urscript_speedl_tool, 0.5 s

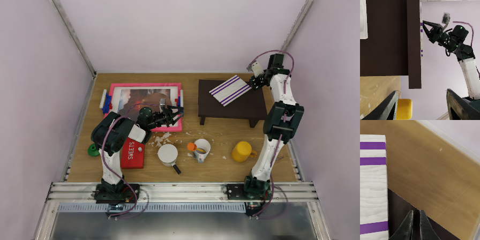R 388 795 713, -19 79 58, 84 -17 51, 0. L 6 809 527, 91 1 41, 1 -100 0, 40. Camera 950, 0 86 51, 100 0 0

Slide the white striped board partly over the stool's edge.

speedl(in_tool([0.007, -0.099, -0.010, 0.00, -0.01, 0.00]), a=5) # right
rq_move(255) # right
speedl(in_tool([0.000, 0.000, 0.000, 0.00, 0.00, 0.00]), a=5) # left
rq_move(143) # left
